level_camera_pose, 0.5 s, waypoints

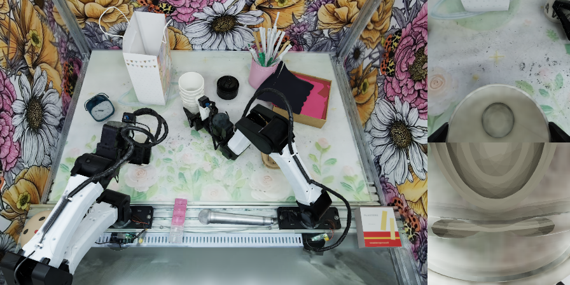R -60 840 604, -60 3 80, 80 0 60, 73. L -237 770 391, 9 76 65, 99 1 -14, 88. Camera 889, 2 89 46, 100 -2 0
R485710401440503580580500560073 L441692348509576565599501486088

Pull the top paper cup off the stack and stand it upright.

R485710401440503580580500560070 L441694349509572568599500487085
